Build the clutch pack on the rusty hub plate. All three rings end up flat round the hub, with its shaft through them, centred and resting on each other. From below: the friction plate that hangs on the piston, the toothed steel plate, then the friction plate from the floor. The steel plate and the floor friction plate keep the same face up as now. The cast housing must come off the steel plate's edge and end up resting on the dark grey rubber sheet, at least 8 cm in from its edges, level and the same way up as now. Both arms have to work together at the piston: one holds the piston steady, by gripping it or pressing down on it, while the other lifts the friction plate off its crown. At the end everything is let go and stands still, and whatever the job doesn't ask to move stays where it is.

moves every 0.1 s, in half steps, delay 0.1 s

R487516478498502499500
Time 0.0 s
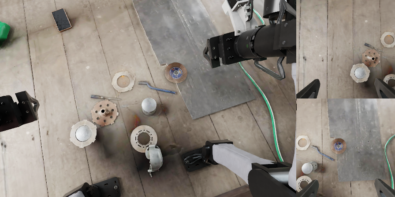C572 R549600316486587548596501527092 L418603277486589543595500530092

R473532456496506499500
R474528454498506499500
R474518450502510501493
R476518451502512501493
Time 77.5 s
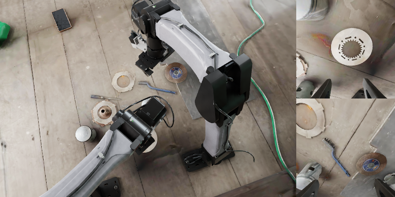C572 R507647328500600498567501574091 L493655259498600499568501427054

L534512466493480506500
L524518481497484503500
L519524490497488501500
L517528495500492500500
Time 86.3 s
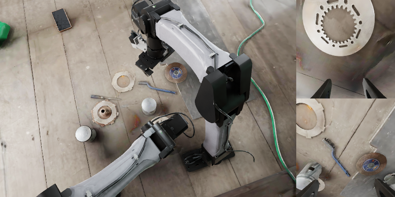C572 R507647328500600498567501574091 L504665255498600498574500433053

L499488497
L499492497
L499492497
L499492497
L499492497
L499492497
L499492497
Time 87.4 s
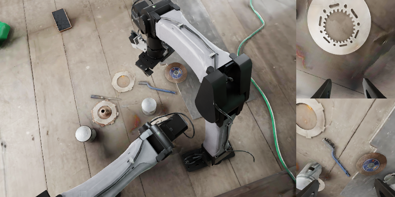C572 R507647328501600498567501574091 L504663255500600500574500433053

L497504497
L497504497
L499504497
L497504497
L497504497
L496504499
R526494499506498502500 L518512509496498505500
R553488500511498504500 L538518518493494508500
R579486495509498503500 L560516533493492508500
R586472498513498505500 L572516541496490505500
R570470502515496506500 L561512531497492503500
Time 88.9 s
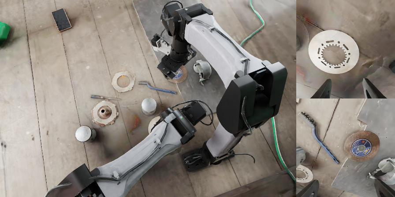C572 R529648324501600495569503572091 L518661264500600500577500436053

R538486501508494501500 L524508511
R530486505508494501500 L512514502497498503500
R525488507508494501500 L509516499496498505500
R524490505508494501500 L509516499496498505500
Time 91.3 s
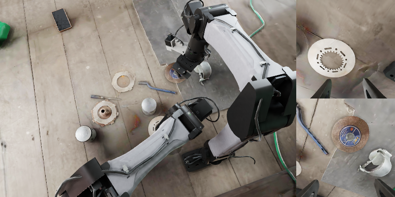C572 R538647325500600498567502574091 L521662265499600499577500436053

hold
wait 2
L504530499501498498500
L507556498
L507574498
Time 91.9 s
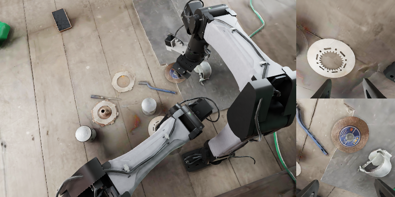C572 R538647325500600498567501574091 L521665265498600499578501437054

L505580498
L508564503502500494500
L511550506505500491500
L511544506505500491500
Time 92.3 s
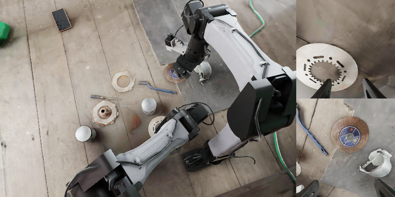C572 R538647325500600498567501574091 L521674264498600498578501437054

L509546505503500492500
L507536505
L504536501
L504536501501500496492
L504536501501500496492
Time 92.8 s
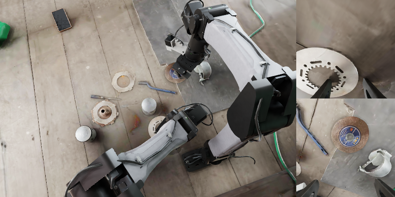C572 R538647325500600498567501574091 L521674264499600498578500437049

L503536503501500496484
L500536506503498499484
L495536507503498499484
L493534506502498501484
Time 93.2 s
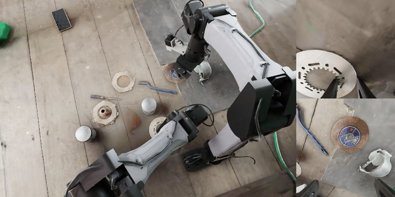C572 R538647325500600498567501574091 L523674264500600498577499436031

L492534505502498501484
L492534504502498501492
L492534504502498501492
L495500507504498499492
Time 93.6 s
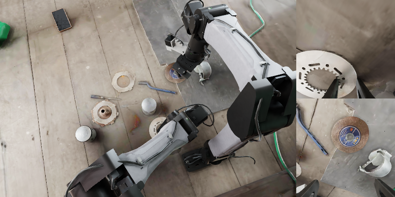C572 R538647325500600498567501574091 L523674264501600498577499436031

L498464510506498496490
L497472509505498498490
L497480509
L496488505503500499490
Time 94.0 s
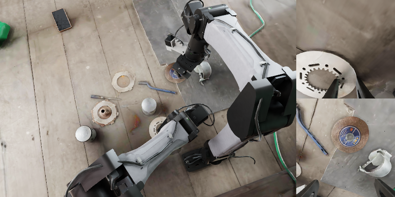C572 R538647325500600498567501574091 L523674264500600499577499436030

L494494504502500501490
L495500502499500502490
L493502502
L493502502
L493502502
L493502502
L492502504
L493502502
L494502500
L496502501
L493502502
L493502502
L496502501
L494502500
L494502500
L494502500
L495456502502500501490
L496412505503500499490
L495366507
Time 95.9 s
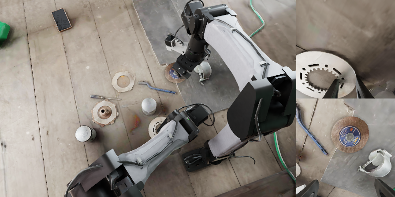C572 R538647325500600498567501574091 L523670264499600498577500437030

L493336508507502494490
L451332516507492494490
L413342523507484494490
L389398530505478498490
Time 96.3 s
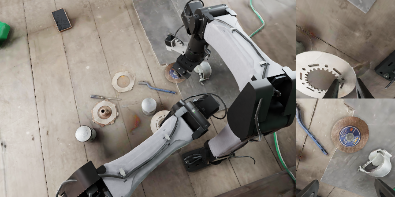C572 R538647325500600498567501574091 L518648269503600502582499442030

L391446530504476499490
L405482527503478499490
L409498522503480499490
L412496525503482497490
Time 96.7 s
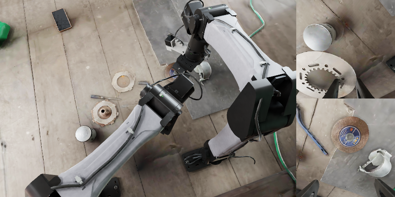C572 R538647325500600498567501574091 L504646274501600501589500454030

L416484531508482495490
L446478525511490493490
L446482525511490493490
L439486527511488493490
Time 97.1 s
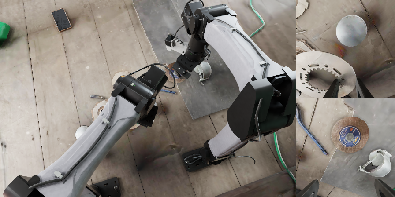C572 R538647325500600498567501574091 L492646279500600501594500465030

L427486531508484495490
L443484528511486493490
L447484528513488494490
L441484527513488494490
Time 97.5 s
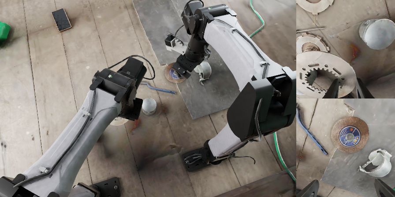C572 R538647325500600498567501574091 L480646283500600500597500477030

L428484533513484494490
L442484530513488494490
L454506526510490495490
L463524525508492496490
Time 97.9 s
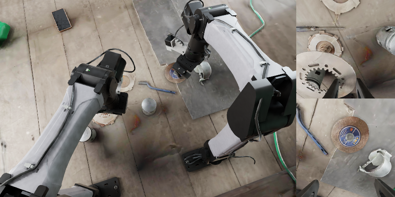C572 R538647325500600498567501574091 L470647286500600500599500488030

L463536527505490498490
L464534529505490498490
L480540525505496498490
L494544515
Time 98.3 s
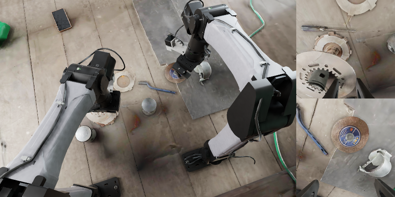C572 R538647325500600498567501574091 L464651288499600499600501495030

L501542509505504498490
L502536511505504498490
L503530516505504498490
L503528514505504498490
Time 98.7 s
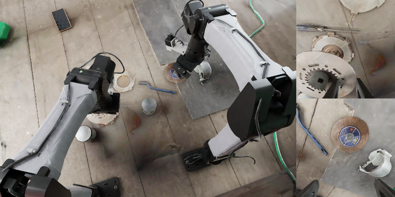C572 R538647325500600498567501574091 L464656288499600498600501495030

L502526511505504498490
L502526507505504498490
L501522509505504498490
L503518510505504498490
